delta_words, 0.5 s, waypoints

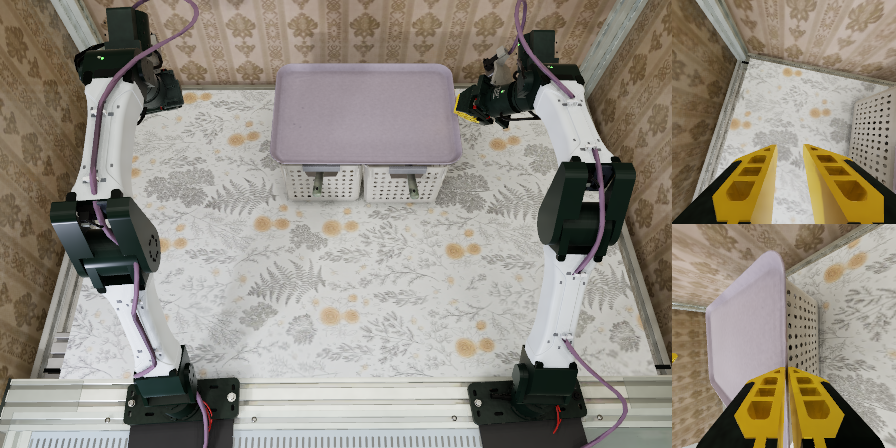R 248 792 699, -59 70 40, 76 65 -2, 3. L -328 713 657, -11 83 55, 97 -3 24, 25. Camera 956, 0 88 48, 100 0 0

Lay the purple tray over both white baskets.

R down 2 away 1 tipaway 0 open 13 L open 1
